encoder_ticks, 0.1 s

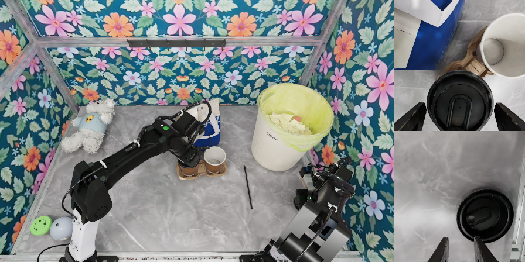R joints -46 77 47 -50 -13 -45, 197 -458 68, 24 2 -97, 1 -100 -2, 31. L joints -44 118 112 -60 -2 -4, 358 -34 154, 30 -25 -92, -64 -77 0, 83. Camera -113 -57 895, 62 -1 -78, -1 -100 0
1529,2928,2588,1474,1905,1536,31,1546,3393,3326,1365,2031,2002,83

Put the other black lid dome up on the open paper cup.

1527,2938,2587,1487,1898,1540,30,1547,3392,3328,1361,2031,2002,82
